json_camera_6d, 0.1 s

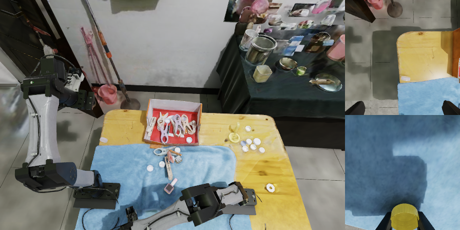R -130 499 750, -1 55 83, 92 -32 22, 30. L -365 -50 756, 1 12 99, 100 6 -2, 92. Camera 923, 3 -55 -83
{"right": {"position": [-0.130, 0.499, 0.750], "rotation": [-0.385, -0.771, 0.508, 0.923, -0.317, 0.219], "gripper": 0.030}, "left": {"position": [-0.365, -0.050, 0.756], "rotation": [0.057, -0.992, 0.115, 0.998, 0.055, -0.017], "gripper": 0.092}}

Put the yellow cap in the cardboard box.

{"right": {"position": [-0.128, 0.464, 0.696], "rotation": [-0.385, -0.771, 0.508, 0.923, -0.313, 0.225], "gripper": 0.024}, "left": {"position": [-0.365, -0.050, 0.756], "rotation": [0.057, -0.992, 0.114, 0.998, 0.055, -0.018], "gripper": 0.092}}
